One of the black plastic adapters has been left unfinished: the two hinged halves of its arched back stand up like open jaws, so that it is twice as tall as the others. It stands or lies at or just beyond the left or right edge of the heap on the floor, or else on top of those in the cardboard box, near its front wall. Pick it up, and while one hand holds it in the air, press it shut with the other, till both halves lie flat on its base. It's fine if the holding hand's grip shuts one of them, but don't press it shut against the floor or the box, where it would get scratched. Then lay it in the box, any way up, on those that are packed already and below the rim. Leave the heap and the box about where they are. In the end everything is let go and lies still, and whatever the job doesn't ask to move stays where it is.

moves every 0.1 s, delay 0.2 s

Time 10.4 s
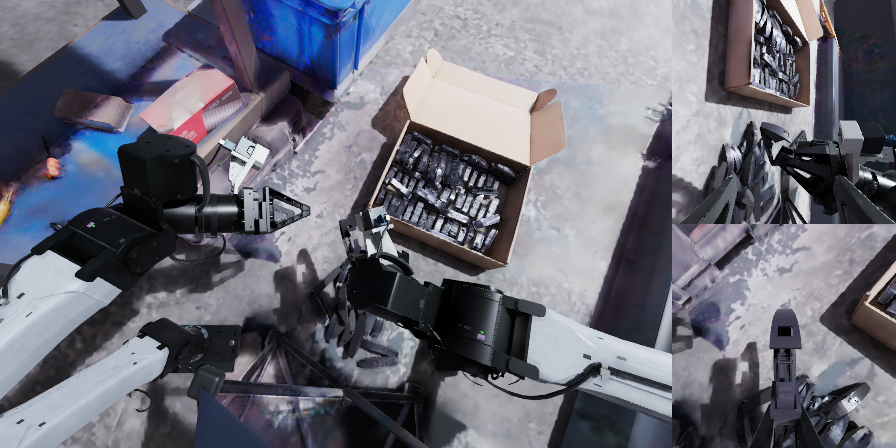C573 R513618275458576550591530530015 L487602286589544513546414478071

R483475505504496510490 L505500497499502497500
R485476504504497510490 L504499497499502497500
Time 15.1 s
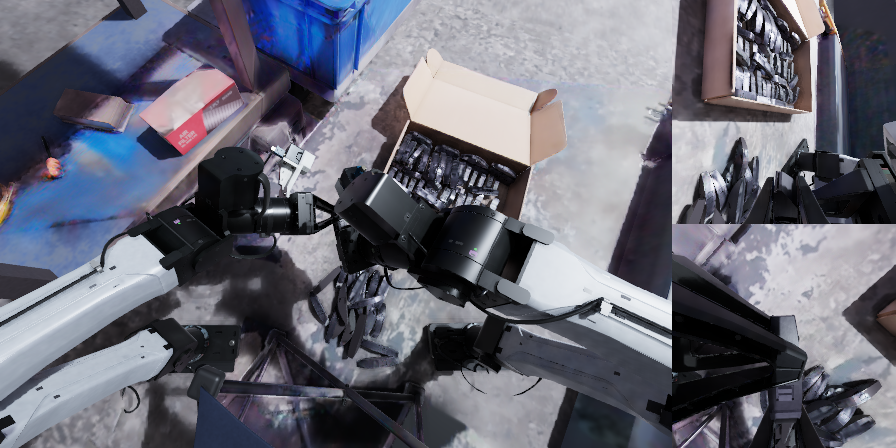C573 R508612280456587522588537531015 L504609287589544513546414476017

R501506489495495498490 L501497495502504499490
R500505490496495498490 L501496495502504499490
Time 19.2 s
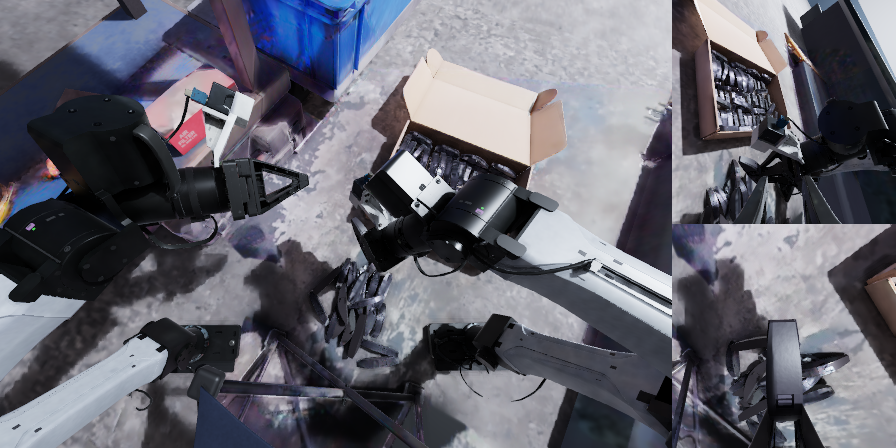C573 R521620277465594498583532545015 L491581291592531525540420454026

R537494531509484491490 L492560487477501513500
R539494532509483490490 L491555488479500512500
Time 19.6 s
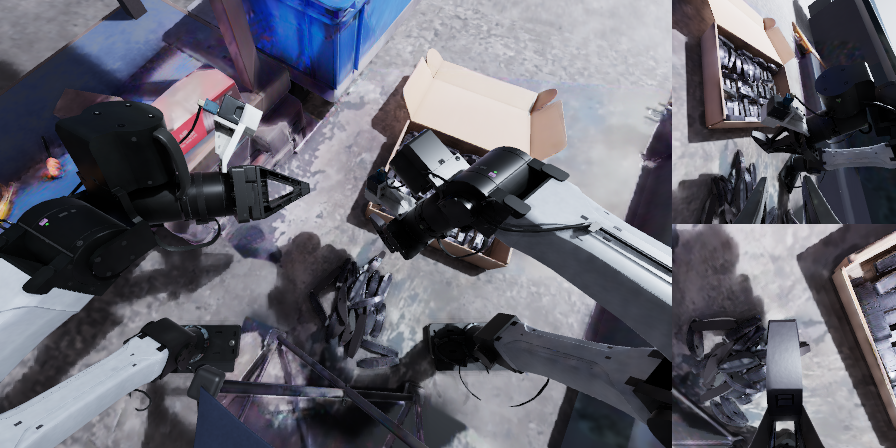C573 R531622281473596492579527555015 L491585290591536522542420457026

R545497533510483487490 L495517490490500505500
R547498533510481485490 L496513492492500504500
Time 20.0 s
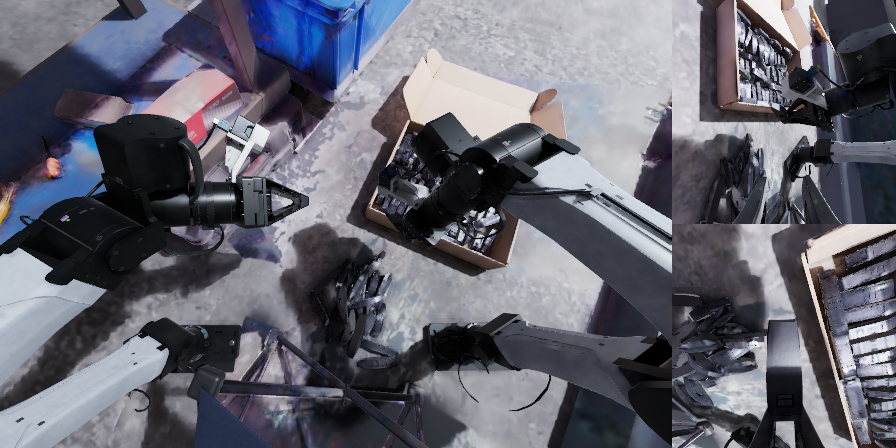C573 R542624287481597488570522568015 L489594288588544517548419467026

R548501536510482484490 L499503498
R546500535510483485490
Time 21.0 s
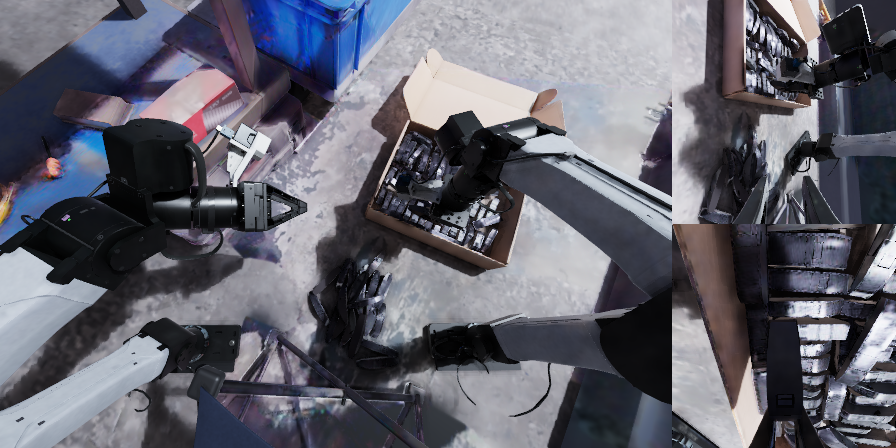C573 R561638297501599487547511587015 L488596286587547515550418471026

R512509519508500493490
R512508517507500493490
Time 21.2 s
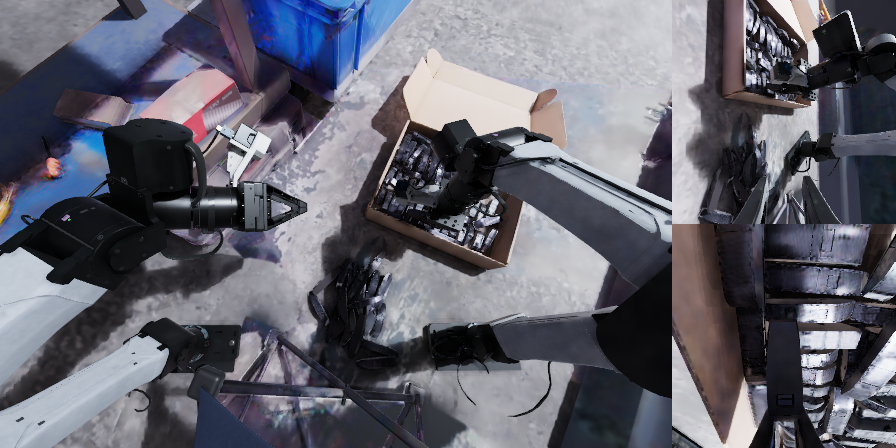C573 R562642296502599487547511588015 L488596286587547515550418471026

R513507515507500493490
R513503514507501493490
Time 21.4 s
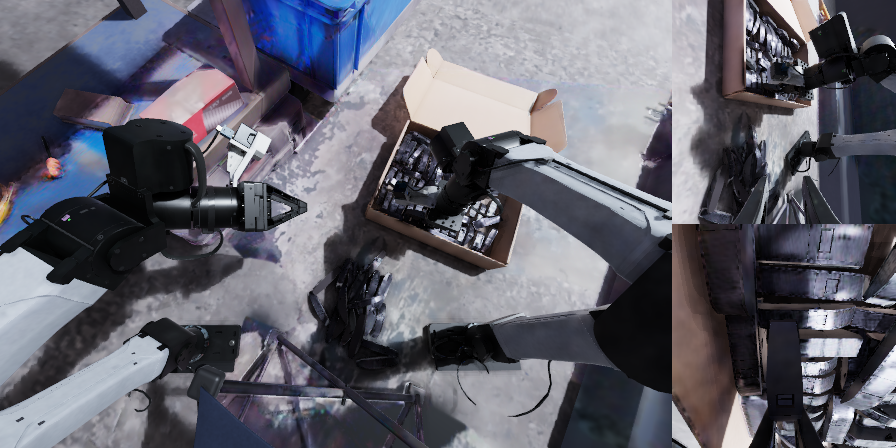C573 R562644297502599487547510588015 L488596286587547515550418471026

R513502514507501493490
R513502514506501493490
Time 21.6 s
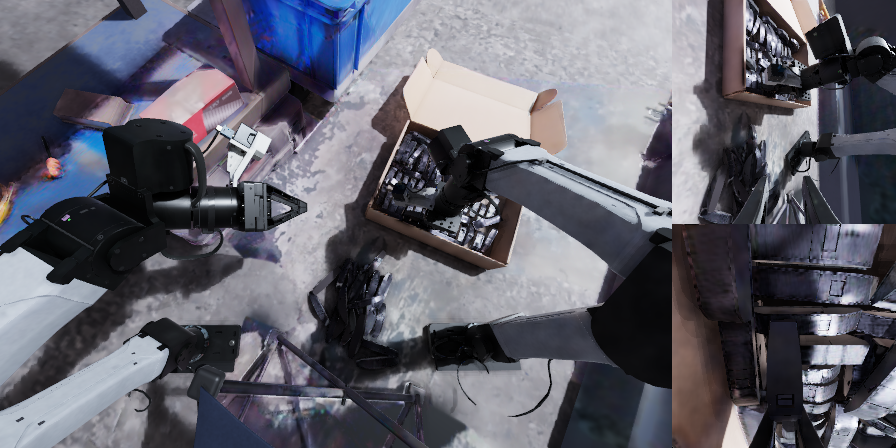C573 R562645297502599487546511588015 L488596286587547515550418471026

R513504513506501493490
R514505511505501493490
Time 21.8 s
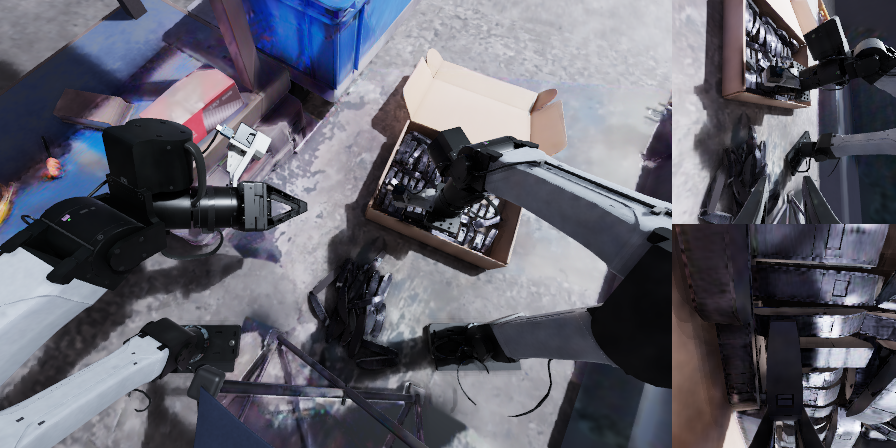C573 R562646297502599488546510588015 L488596287587547515550418470026

R514505511505501493490
R514505511505501493490
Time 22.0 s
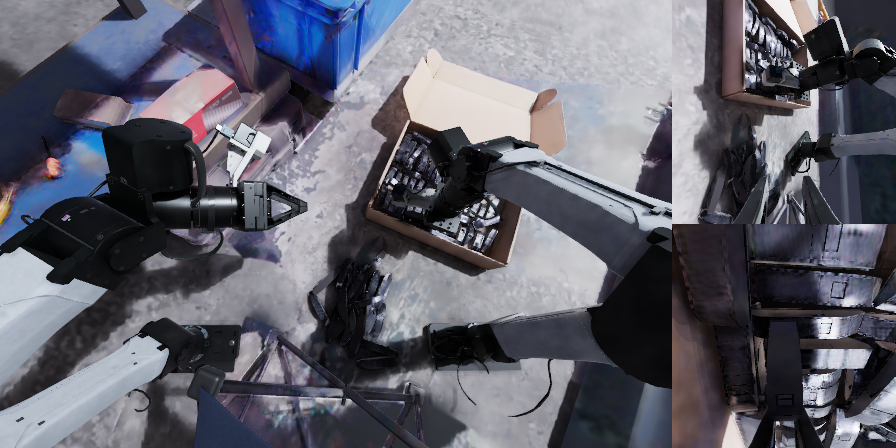C573 R562646297502599488546510588015 L488596287587547515549418470026

R513504511505501493490
R513504511505501492490
R514504511505501493490
R514504511505501493490
R514504511505501493490
R513504511505501493490
R514504511505501493490
R514504511505501493490
R514504511505501493490
R513504511505501492490
R513504511505501492490
R508503507503500495514
R502501503501500498508
R502501503501500498513
R502499500500500498505
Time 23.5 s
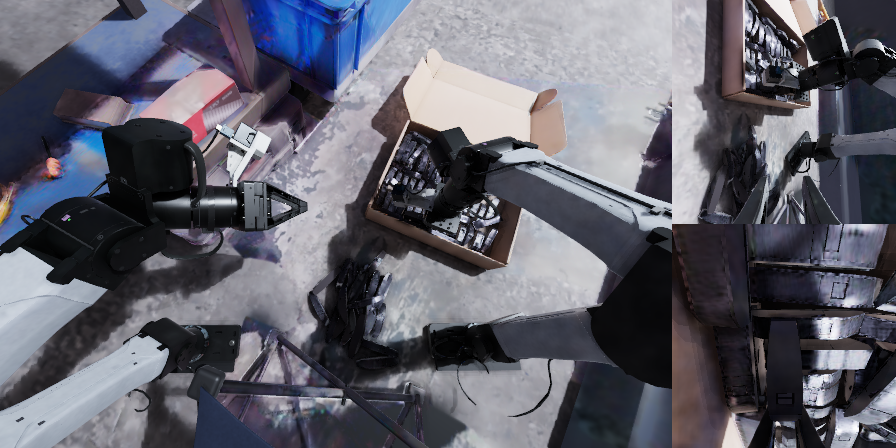C573 R562647297502599488546509588020 L488596287587547515549418470026

R503498500500501498505
R504498498
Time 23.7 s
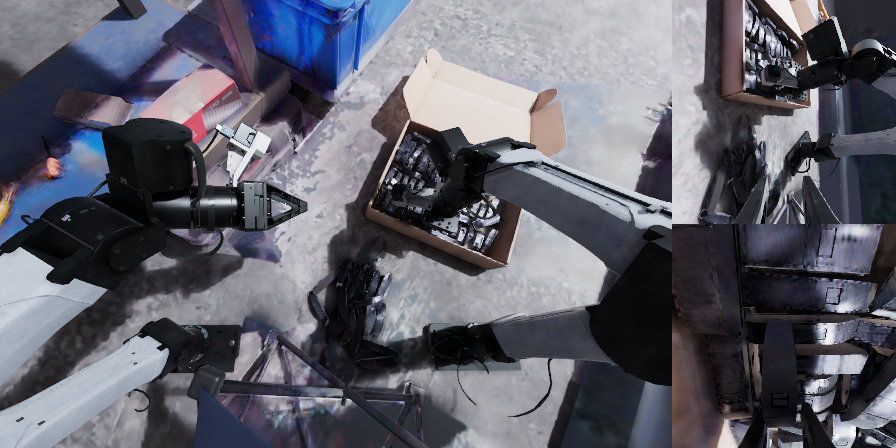C573 R562647298502599489546509588026 L488596287587547515549418470026

R504498498
R504498498
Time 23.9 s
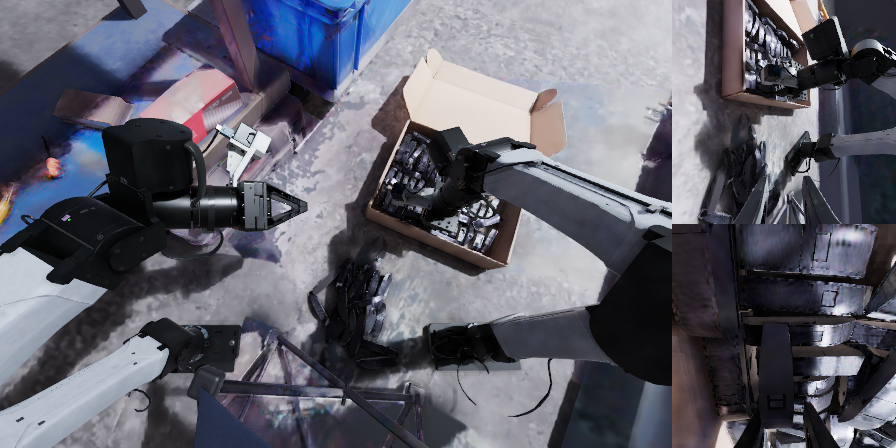C573 R561647298502599490546508588028 L488596287587547515549418470026

R504492498
R504486499
R504471501
R504458502
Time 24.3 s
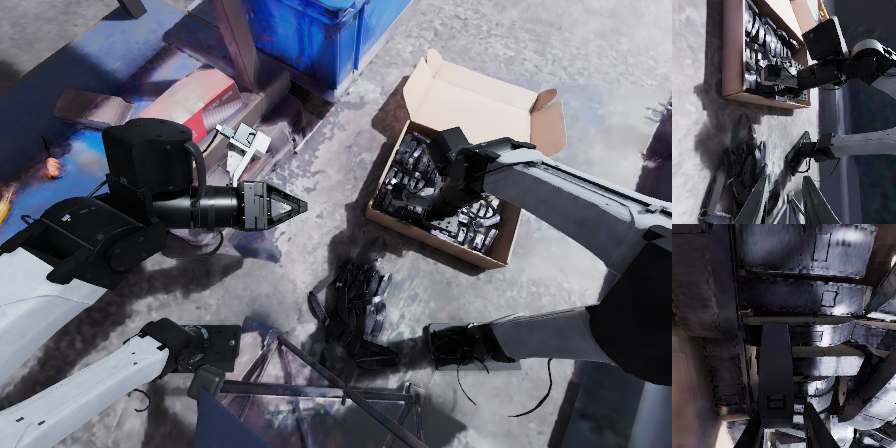C573 R561647298502599490546508588028 L488596287587547515549418470026

R504443504
R506433509502500498500
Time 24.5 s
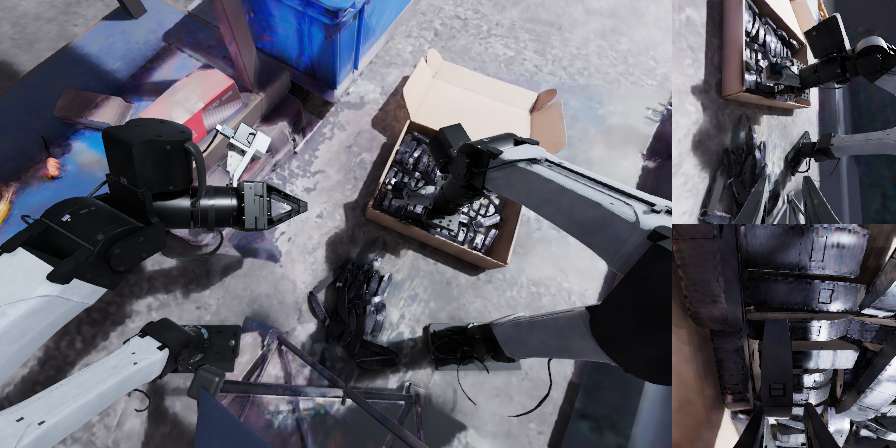C573 R561644298502599488546510588029 L488596287587547515549418470026

R506446509504500498500
R508465504504500498500
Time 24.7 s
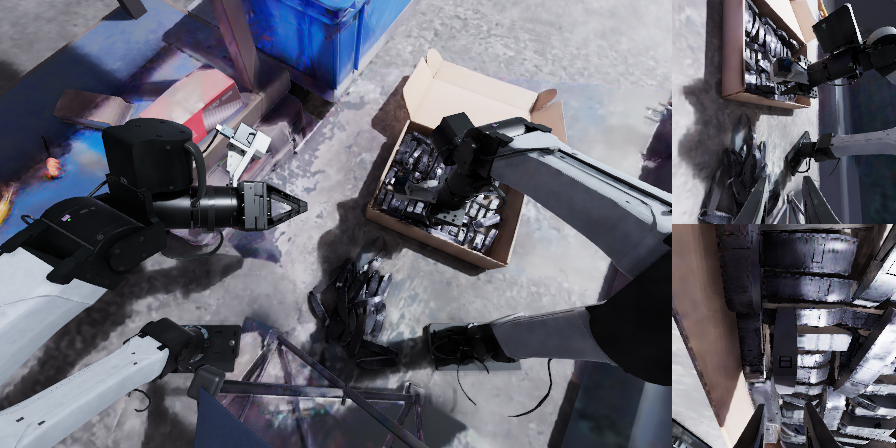C573 R561637298501599485546513588029 L488596287587547515549418470026

R510484499503500497500
R509489502504500497500
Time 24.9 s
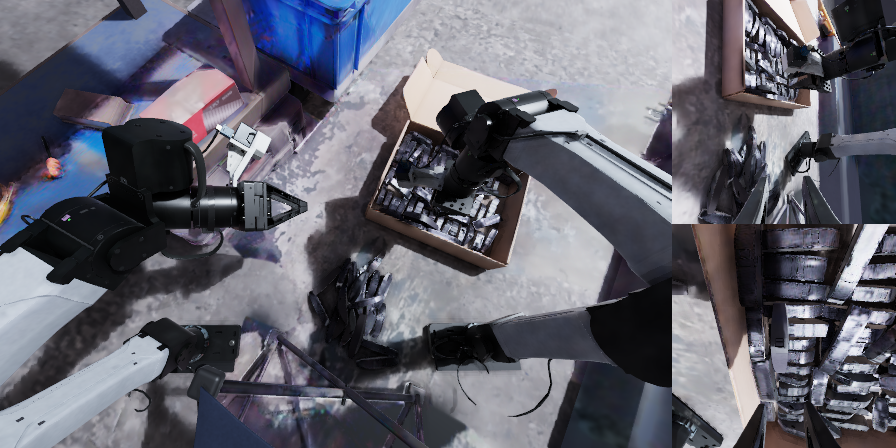C573 R560629300501599486546512588029 L488596287587547515549418470026

R508490507506500498500
R508490508506500498500
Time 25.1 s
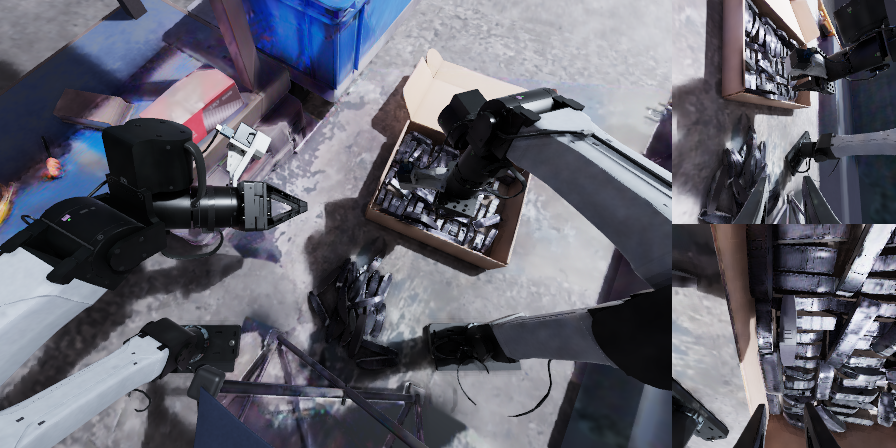C573 R561628298501599483546514588029 L488596287587547515549418470026

R507491508506500498500
R506493508505500497500
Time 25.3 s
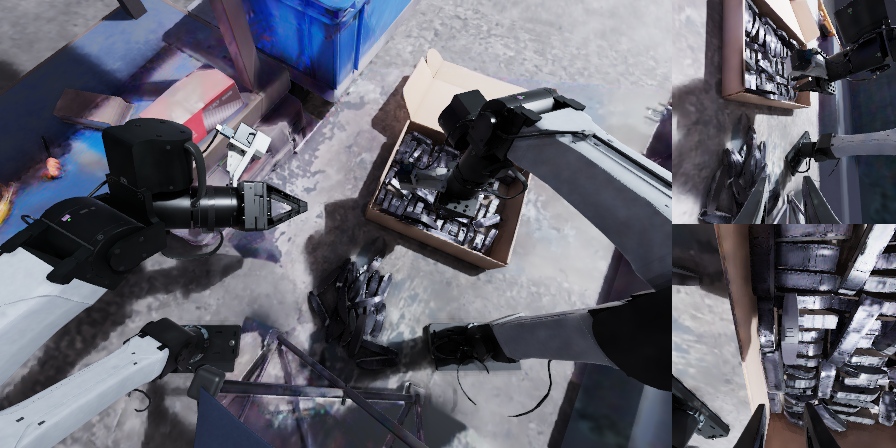C573 R561628298501599484546514588029 L488596287587547515549418470026

R505496508504500498500
R503497506503500498500
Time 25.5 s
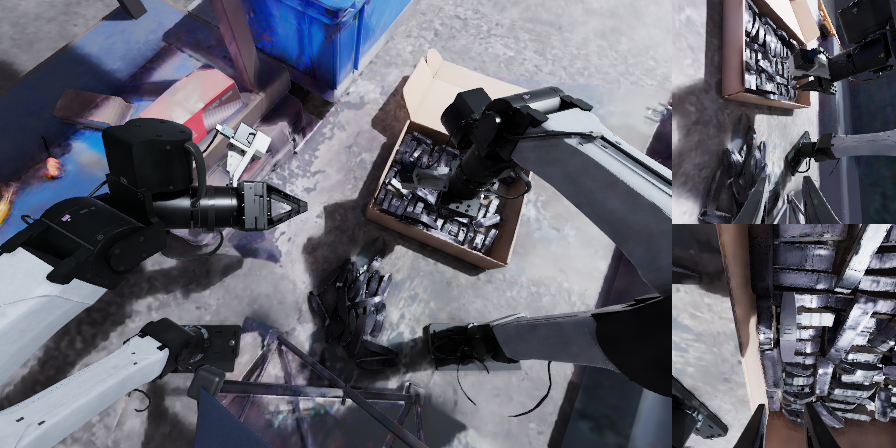C573 R561627298501599485546513588029 L488596287587547515549418470026

R501499504
R500499503
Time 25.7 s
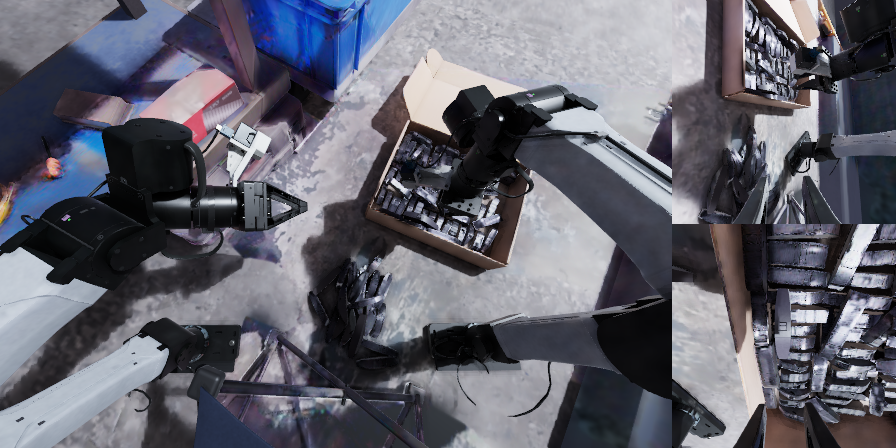C573 R562626299503599487546510588029 L488596287587547515549418470026

R499500503
R498500502
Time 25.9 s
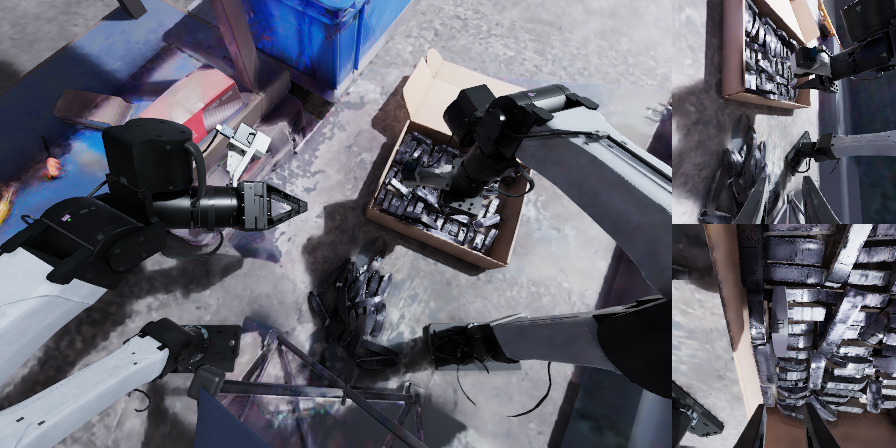C573 R563626299504599487546509588029 L488596287587547515549418470026

R498500502
R498500502
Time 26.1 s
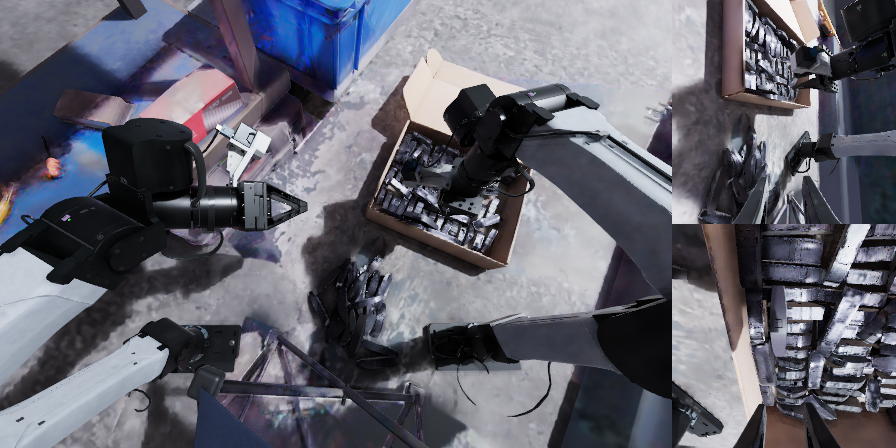C573 R563626300504599488546509588029 L488596287587547515549418470026

hold
hold
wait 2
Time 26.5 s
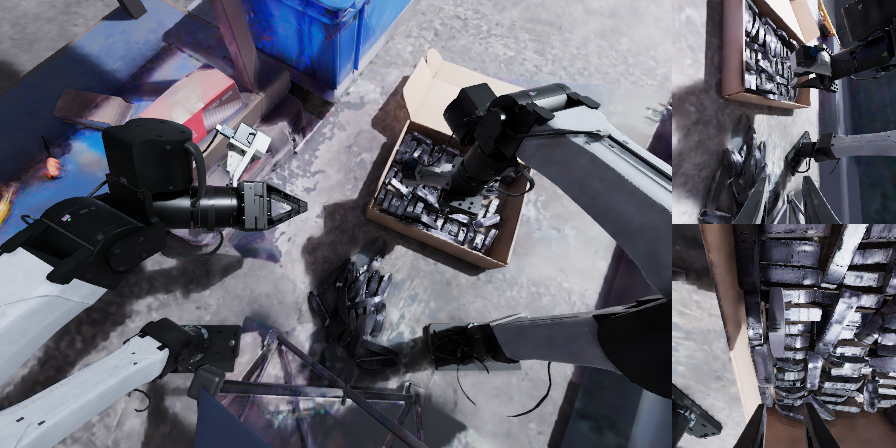C573 R563626300504599489546508588029 L488596287587547515549418470026

hold
hold
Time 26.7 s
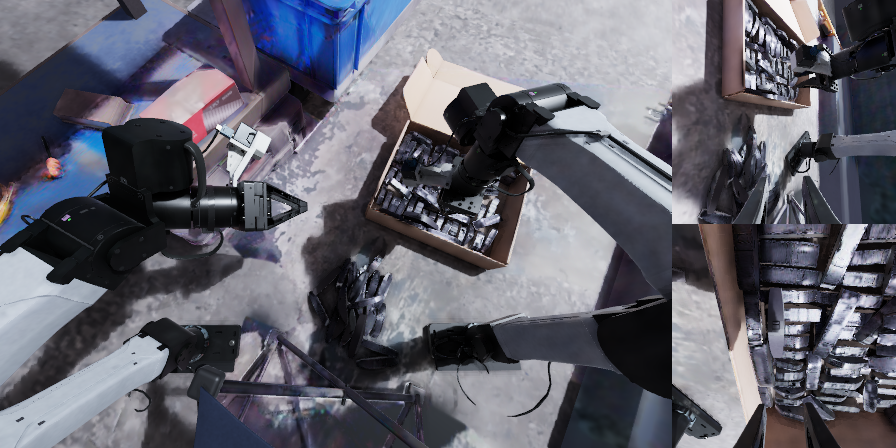C573 R562626300504599489546508588029 L488596287587547515549418470026

hold
hold
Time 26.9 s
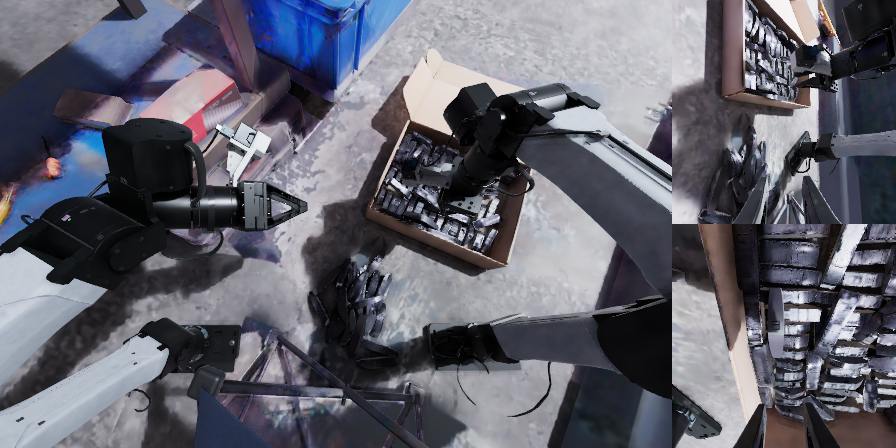C573 R562626300504599489546508588029 L488596287587547515549418470026

hold
hold
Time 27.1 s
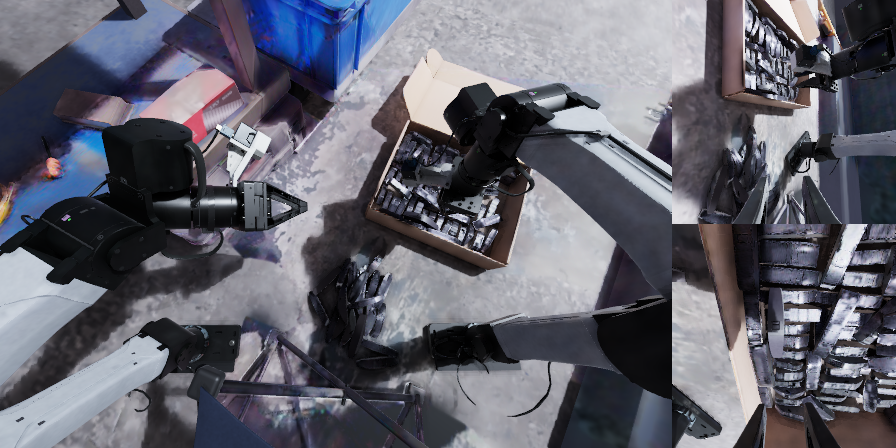C573 R562626300504599489546508588029 L488596287587547515549418470026

hold
hold
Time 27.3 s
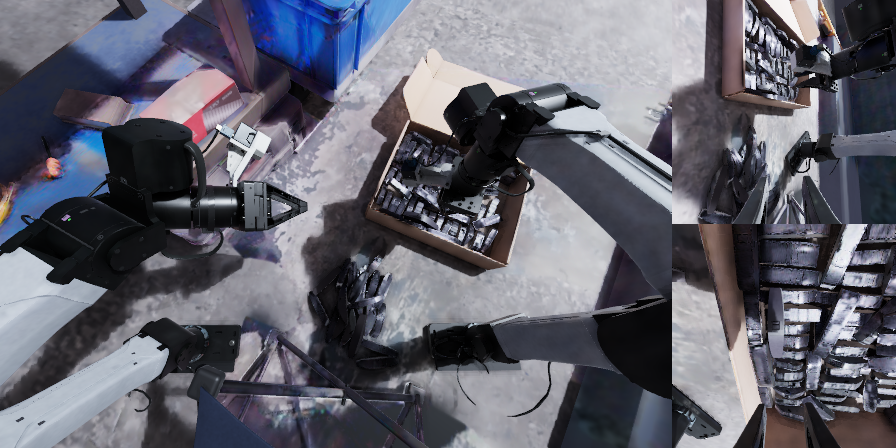C573 R562626300504599489546508588029 L488596287587547515549418470026

hold
hold
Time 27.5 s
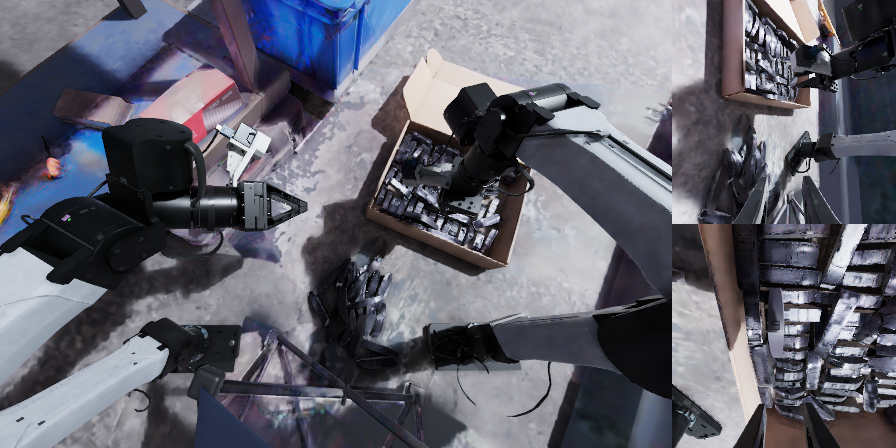C573 R562626300504599489546508588029 L488596287587547515549418470026

hold
hold
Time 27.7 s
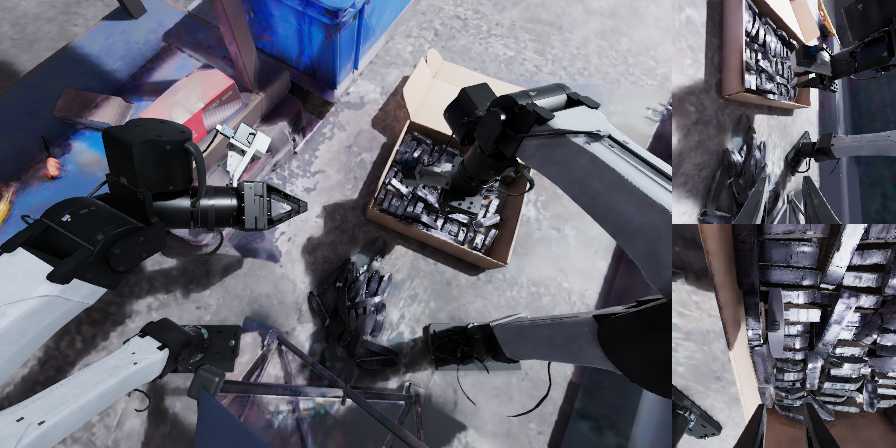C573 R562626300504599489546508588029 L488596287587547515549418470026

done
